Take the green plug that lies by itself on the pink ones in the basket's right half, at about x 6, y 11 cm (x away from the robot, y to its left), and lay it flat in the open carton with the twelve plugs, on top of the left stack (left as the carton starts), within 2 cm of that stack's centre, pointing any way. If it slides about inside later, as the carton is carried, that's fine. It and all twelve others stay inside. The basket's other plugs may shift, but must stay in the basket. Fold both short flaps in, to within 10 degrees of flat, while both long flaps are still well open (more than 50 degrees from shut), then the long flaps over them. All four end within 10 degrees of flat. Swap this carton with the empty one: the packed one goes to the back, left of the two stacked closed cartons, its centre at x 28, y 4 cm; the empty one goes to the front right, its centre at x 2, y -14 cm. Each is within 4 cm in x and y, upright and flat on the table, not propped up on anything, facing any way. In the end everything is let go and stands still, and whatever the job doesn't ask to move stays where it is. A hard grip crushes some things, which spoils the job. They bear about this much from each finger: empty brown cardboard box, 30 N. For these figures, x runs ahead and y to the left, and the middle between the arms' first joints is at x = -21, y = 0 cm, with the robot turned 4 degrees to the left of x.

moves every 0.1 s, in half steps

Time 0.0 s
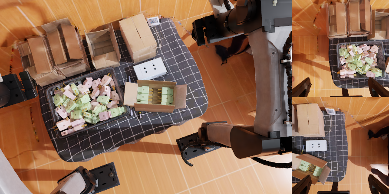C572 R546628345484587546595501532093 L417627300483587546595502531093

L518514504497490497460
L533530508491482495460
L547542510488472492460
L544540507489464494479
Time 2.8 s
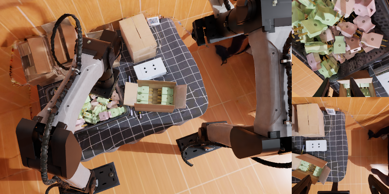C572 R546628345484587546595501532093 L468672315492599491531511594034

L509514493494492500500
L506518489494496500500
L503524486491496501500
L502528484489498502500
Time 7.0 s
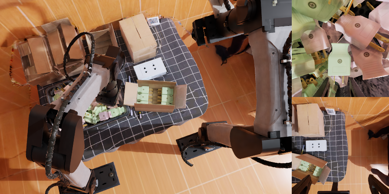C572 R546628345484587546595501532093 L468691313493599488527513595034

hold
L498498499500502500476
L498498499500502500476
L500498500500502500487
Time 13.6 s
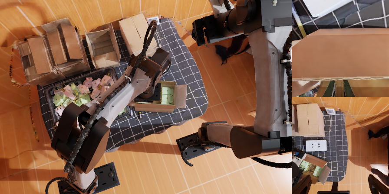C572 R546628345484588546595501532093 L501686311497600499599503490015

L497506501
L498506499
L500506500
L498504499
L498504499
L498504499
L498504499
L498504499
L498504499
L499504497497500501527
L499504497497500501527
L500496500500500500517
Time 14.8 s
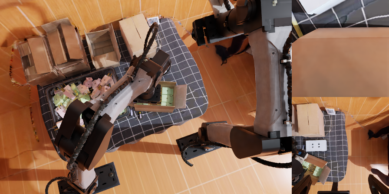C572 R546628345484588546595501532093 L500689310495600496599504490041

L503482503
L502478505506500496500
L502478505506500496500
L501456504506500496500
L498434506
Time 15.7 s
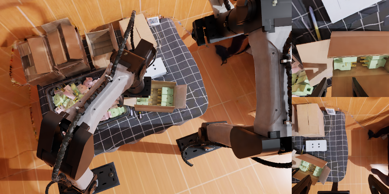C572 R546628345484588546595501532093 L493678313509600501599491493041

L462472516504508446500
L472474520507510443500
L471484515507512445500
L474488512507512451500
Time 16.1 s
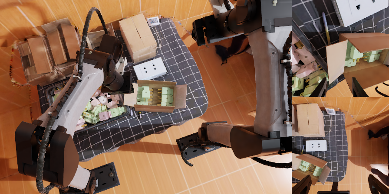C572 R546628345484588546595501532093 L483676316531595501595469494041

L485492507506512460500
L501502504506512470500
L510512501504510476500
L512516502505508480500
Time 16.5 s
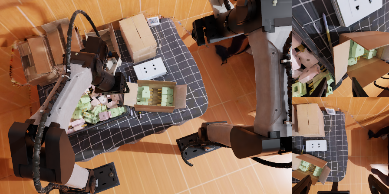C572 R546628345484588546595501532093 L480677316542591501590458491041

L509514505503504484500
L508514507503502486500
L513514507501502490500
L513518505501502490500
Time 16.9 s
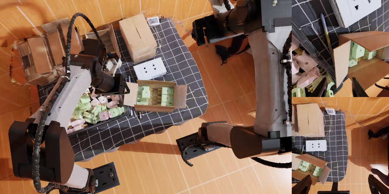C572 R546628345484588546595501532093 L480679316545589502589456489041

L514522503501502492500
L515522501499502491500
L514516503498502493500
L513510505498500493500
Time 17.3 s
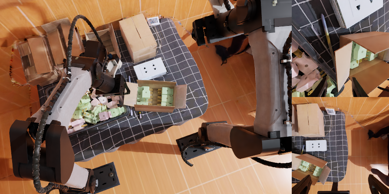C572 R546628345484588546595501532093 L480680316545589503589456489041

L512510502498500493500
L510510501498500493500
L511510500496500492500
L509508499496500494500
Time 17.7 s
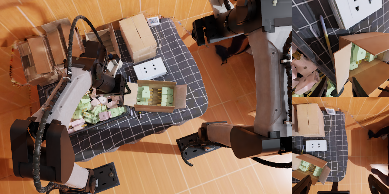C572 R546628345484588546595501532093 L481681316546589503588454489041

L508506501
L504504499
hold
hold
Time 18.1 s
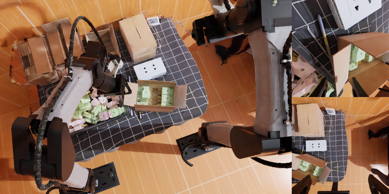C572 R546628345484588546595501532093 L482681316548588502587453489041

hold
hold
hold
R501520485500486500460 L509502499
R501540473500470500460 L520502498
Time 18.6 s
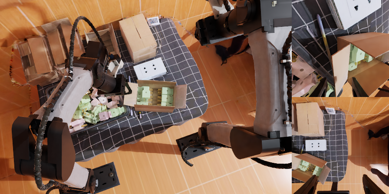C572 R546630344483588544594501534064 L482681316548588502587453489041

R499556460502458501460 L529502497
R494550458506448502460 L531500496
R489544460509442503460 L528492499501500504500
R485546463509440505474 L525484502501498509500
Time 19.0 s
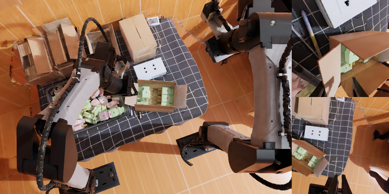C572 R548640336476589538586502551004 L488682315548588500587452488041

R485550463509438505491 L528480506503498516500
R484550461509438505500 L531478509505496521500
R485548459509438505500 L534482512508494526500
R484548456511436506500 L535490510506492530500
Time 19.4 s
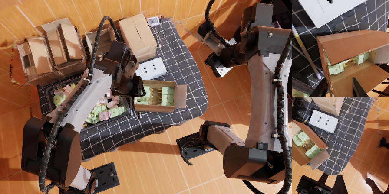C572 R549650330466589530571503571000 L496680314541591500590459486041

R484550454509436505500 L534500512506492532500
R483552452508438507500 L531506513506490532500
R483552452506438506500 L525518513506490532500
R484552450506438508500 L521526514507490534500
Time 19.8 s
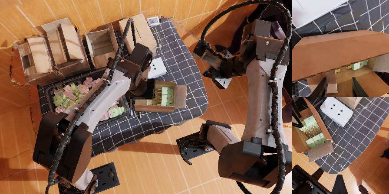C572 R549660324459589521549502587000 L504683312529596500595471486041

R486552450506438508500 L513532517508490532500
R487552447506440508500 L505534521511490529500
R485556446503440510500 L495522521509490522500
R483556445501440509500 L493520521507494515500
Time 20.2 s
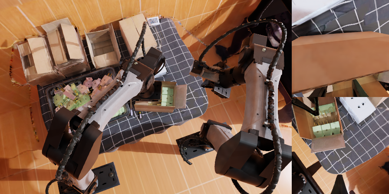C572 R549670318455588511525501597000 L506686312519598502598481488041

R479560457500454511500 L493518521505496510500
R477562469501466509500 L493518519506496508500
R474562482502480507500 L491492520507496511500
R473558493502488507500 L491468520506498513500
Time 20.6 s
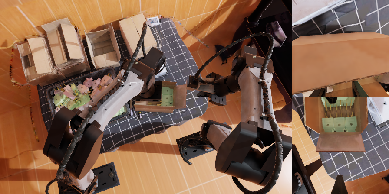C572 R547680313452588503509501600000 L506686312518598502598483489041

R471552498502494507500 L480448521507498515500
R472548501500498506500 L472428518507498515500
R476530502500502506500 L460426511505498517500
R483514500499502508500 L454432505505498517500
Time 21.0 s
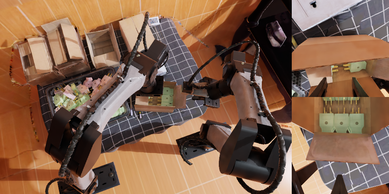C572 R545688313453588503506499600000 L506678314514599503598486489041

R485500499497504508500 L452440504505498515500
R486498493495502509500 L452446504506498513500
R485498488492502510500 L457444508509500512500
R486498486492500510500 L464442511510500508500
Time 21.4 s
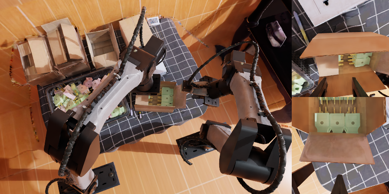C572 R545688315453588505507498600000 L502675314510599501599490490041

R486498485493500508500 L466442511513502507500
R490498486494500506500 L469446510513502507500
R491498488494500504500 L469446510513502507500
R496498492 L470446513513500507500
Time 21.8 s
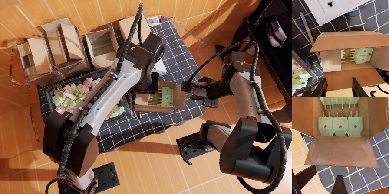C572 R543688313450587503507501600000 L501672314509600501599491490041

R498498495 L470452513511500506500
L473456512511500506500
L475462510511500506500
L480464510511500504500
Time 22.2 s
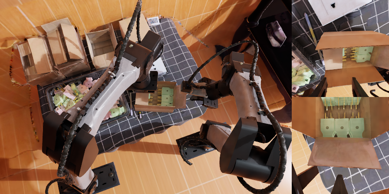C572 R543688313449586502507502600000 L500671314508600500599492490041

L480466510511500504500
L481466512513500505500
L483468511511500504500
L489478507508500503500
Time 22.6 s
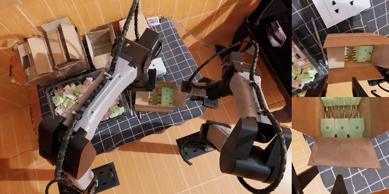C572 R543688313449586502507502600000 L498667315507600505599493490041

L494492504
L496502499
L500506500
L502504501
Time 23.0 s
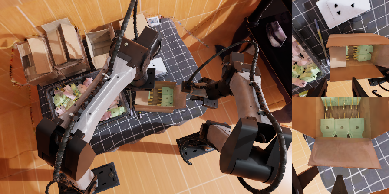C572 R543688313450586502507502600000 L497666315506600506599494490041

L502504501
L502504501
L502504501
L502504501
L502504501
L502504501
L502504501
R493500508 L492504523503496499493
R484498516 L480504546507490498493
R477492517 L471504564509484499500
R477486517 L468506572511484500500
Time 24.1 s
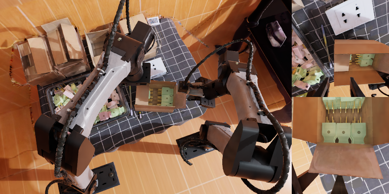C572 R541688313450586500505503600000 L494666320507599508600494495035

R479474518 L472506575513484500500
R482462521506504500500 L472506575513484500500
R476462521505504493500 L472504575513484500500
R468468514501504485500 L469504576512482502500
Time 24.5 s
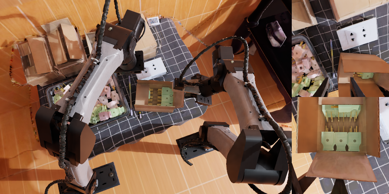C572 R536684314451587501504501600000 L488666332506599514600493504035

R460482511500506477500 L469506576512482502500
R461490514500510470500 L469506576512482502500
R464498523501514468500 L467508575513480500500
R466502530505516468500 L467506575513478500500
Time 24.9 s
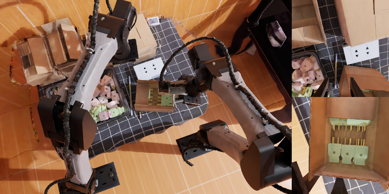C572 R527683312462592496499504600000 L483666343505598520599493512035

R467512535504518470500 L467506575513478500500
R466518537508516471500 L468506578513478500500
R472518539509516474500 L470510574512482502500
R476514538511514476500 L473514565508486501500
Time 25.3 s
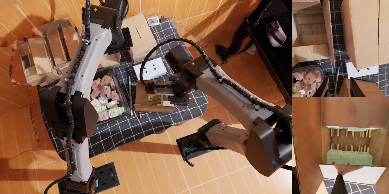C572 R522686312476597494502507600000 L478666354503597525597492521035

R482508538511512481500 L477514553506490502500
R487504536513510488500 L483514543504492501500
R493502532513508494500 L484514533
R496500528511506498500 L487516525
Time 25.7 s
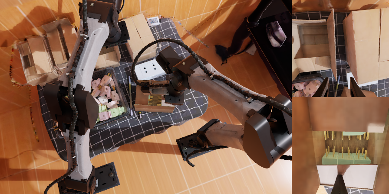C572 R520688313483598496506505600000 L475667361502596529597491524035

R497500527509504499500 L488518521
R496502524509502499500 L489518519
R496502522507502498500 L490518516
R496504522507502498500 L491516514
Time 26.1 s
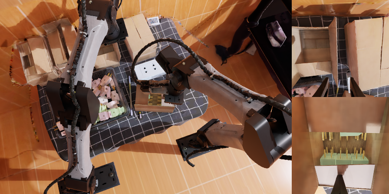C572 R520688314482598497506504600000 L474668364502596529596491525035

R497506520507502498500 L495514509
R499510521507502498500 L497514503
R500508519507500498500 L499514502
R500508517507500498500 L499514502
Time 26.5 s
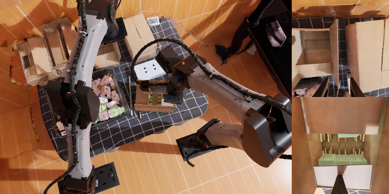C572 R520688315482598498507504600000 L473668365502596529596491525035

R501508515 L499514502
R502508513 L499514502
R502508513 L499512502
R502508513 L499510502
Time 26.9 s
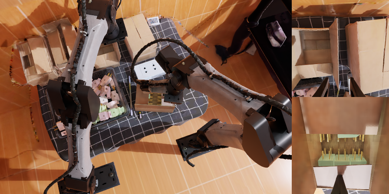C572 R520688315482598498507503600000 L473669365501596528596491525035

R502508511 L499506502
R503508510
R501508509
R502508507
R502508507
R502508507
R502508507
R500508506
R500508506
R502508507
R501508509
R501508509
R489488500 L501516504
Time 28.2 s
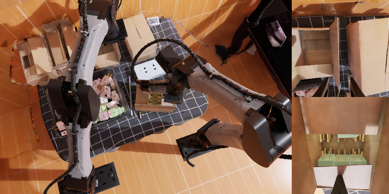C572 R520688315482598498507503600000 L473670365501596527597492525035

R478466496502500494500 L500536511
R467446491502500494500 L498554512
R461428490499502496500 L496564511
R464420483499506496500 L493560514
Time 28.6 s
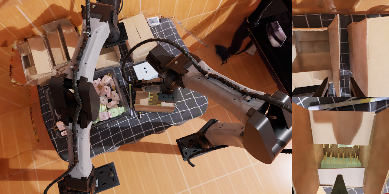C572 R514682315485599501504499600000 L473677366501596527597492525035

R471422475496506492500 L488556515
R479434457494506492500 L486556516
R486444444493506491500 L485560514
R496462428493508489500 L488556511
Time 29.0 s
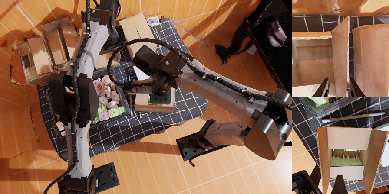C572 R509675310488599501503499600000 L470684368500596528596492525035

R502470422494508492500 L490552509
R505496438496510494500 L492550506
R509516457499510497500 L492548506
R511544474498510499500 L496540501
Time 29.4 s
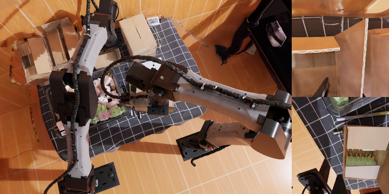C572 R509677301493600499504501600000 L469689370500596529596492525035

R505554487499506502500 L499530497
R497528514502504507500 L502522494
R491498537503502510500 L503520492
R490486554503502510500 L503520491
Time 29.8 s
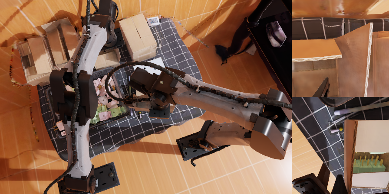C572 R511684302494600499508501600000 L468690371500595530596492525035

R493490557 L503520491
R489486538500494506500 L503518492
R486490533500492506500 L504512495
R486492527502492507500 L503508497
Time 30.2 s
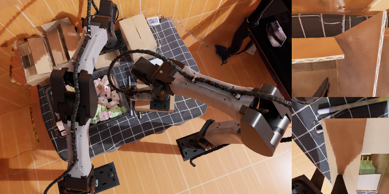C572 R511686309495600499508501600000 L469691370501596529597492525035

R486494527500494506500 L501506496
R488494523500496506500 L499506496
R488494517500496506500 L499506496
R487494512499496508500 L498506495
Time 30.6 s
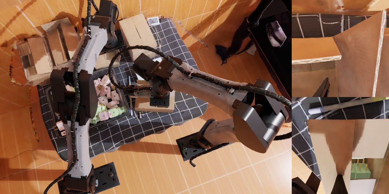C572 R511688312495600500508501600000 L469691370502596529596491525035

R488496511499496508500 L498506495
R490500509500498506500 L498504495
R494504506 L498504495
R496504501 L498504495
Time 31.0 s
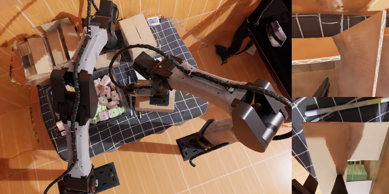C572 R511688314494600501507500600000 L469691370502596529596491525035

R496504501 L498504495
R496504501 L498504495
R496504501 L498504495
R496502501 L498504495
R496504501 L497504497
R496504501 L497504497
R496502501 L499504497
